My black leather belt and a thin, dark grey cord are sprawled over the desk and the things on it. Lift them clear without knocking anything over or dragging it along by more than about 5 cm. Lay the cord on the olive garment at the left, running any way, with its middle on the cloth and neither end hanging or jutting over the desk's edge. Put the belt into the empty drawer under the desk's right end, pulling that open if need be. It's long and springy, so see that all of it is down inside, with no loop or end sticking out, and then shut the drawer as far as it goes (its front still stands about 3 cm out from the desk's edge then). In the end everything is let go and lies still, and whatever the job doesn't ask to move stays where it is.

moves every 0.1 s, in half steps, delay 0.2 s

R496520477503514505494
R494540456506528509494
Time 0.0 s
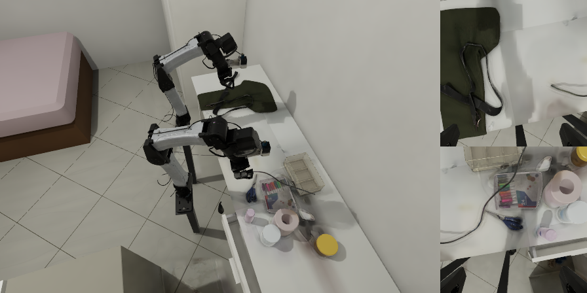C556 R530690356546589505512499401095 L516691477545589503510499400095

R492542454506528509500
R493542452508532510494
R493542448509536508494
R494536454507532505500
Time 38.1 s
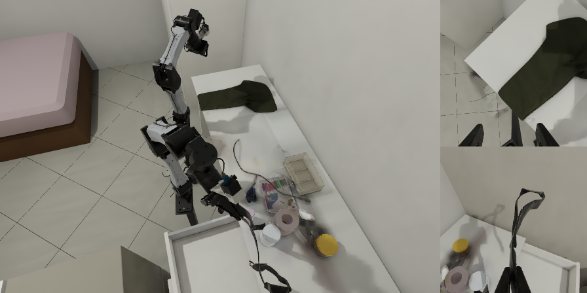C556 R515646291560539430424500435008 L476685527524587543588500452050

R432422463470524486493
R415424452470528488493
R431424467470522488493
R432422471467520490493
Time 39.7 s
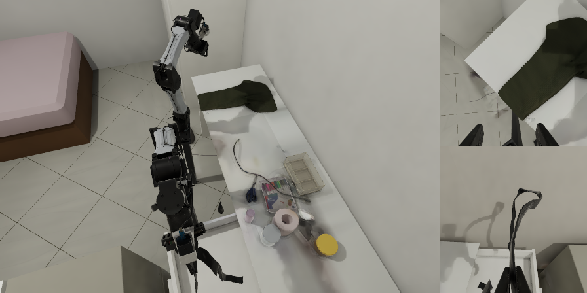C556 R487652263529542414405499468008 L476685527524587543588500452050

R462398507462512495493
R464398509462510495493
R469396515462510495493
R474394520462508495493
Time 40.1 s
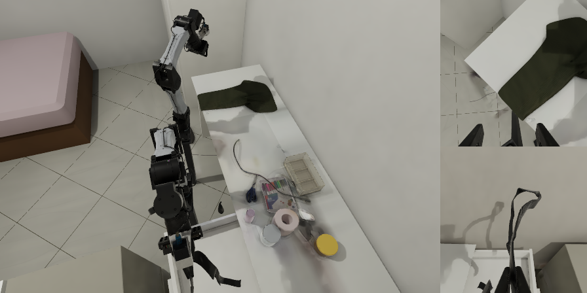C556 R485652261526542413405498470008 L476685527524587543588500452050

R478394522462506495493
R478396522462506495493
R478398522462506495493
R480404521464506495493
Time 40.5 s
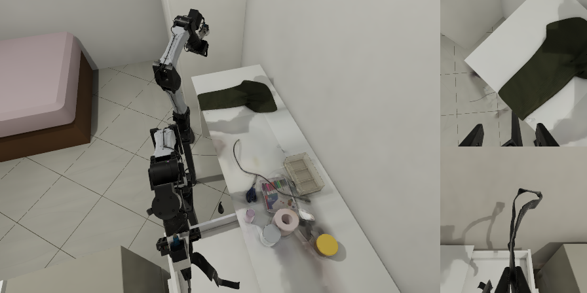C556 R484652260525542413404498471008 L476685527524587543588500452050

R482418521470504496493
R489442514478502498493
R495474503490502500493
R501504494
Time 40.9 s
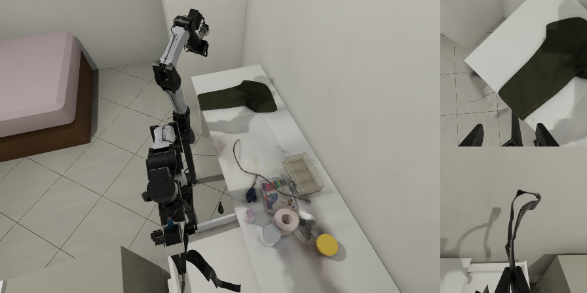C556 R482640263524529407404496474008 L476685527524587543588500452050

R504520489506500501493
R506520491506498501493
R506520491506498501493
R506518491506498501493
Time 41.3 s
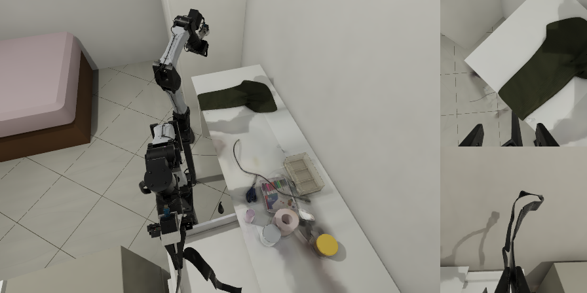C556 R481636264523524406403495475008 L476685527524587543588500452050

R505516493
R505514497
R504508501
R502504502
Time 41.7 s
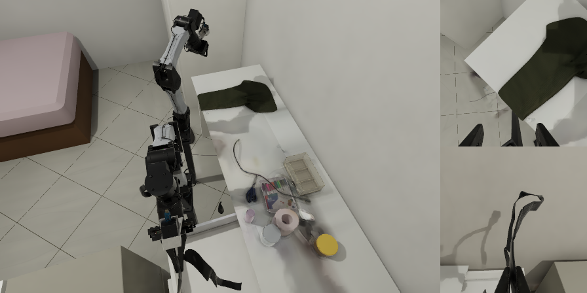C556 R481638262523525406403495475008 L476685527524587543588500452050

R501500504
R501500504
hold
hold
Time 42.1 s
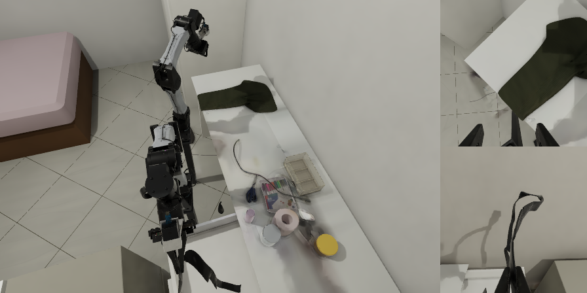C556 R481639262523526406403495475008 L476685527524587543588500452050

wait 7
R498498502
R498496502
R500496502
R502496502
R500496502
R500496502
hold
hold
hold
hold
L526510491500508502500
L554520484497518506500
L576530475495524505500
L562524485497518504500
L559528489497516504500
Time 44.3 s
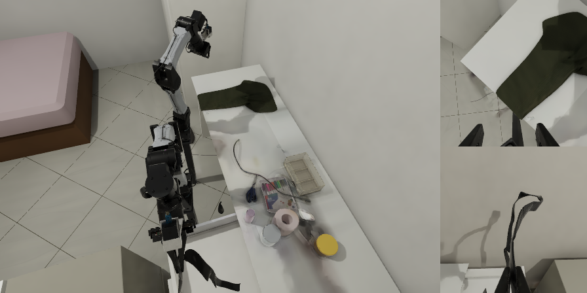C556 R481639262523527406403495475008 L481687524525588540584501446050

L563528489499516506500
L578532484499522506500
L563526489499516504500
L561526491497516504500
